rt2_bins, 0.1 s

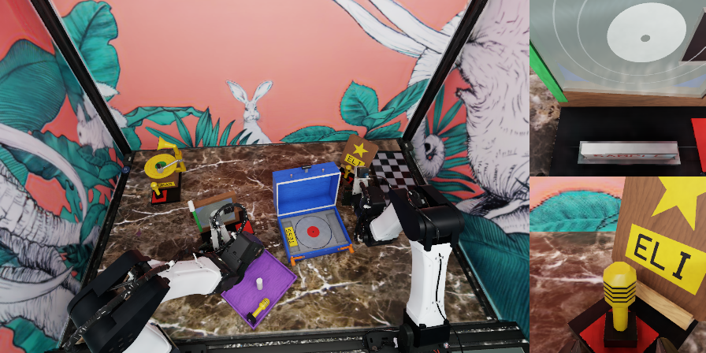R 500 -272 54, 98 0 -21, 0 -100 0, 41. L 302 174 51, 77 26 -58, 31 -95 -2, 86. Camera -86 54 827, 63 -3 -78, -6 -100 -1

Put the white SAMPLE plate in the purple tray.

0 128 128 128 128 128 128 143 130 129 126 128 128 128 27
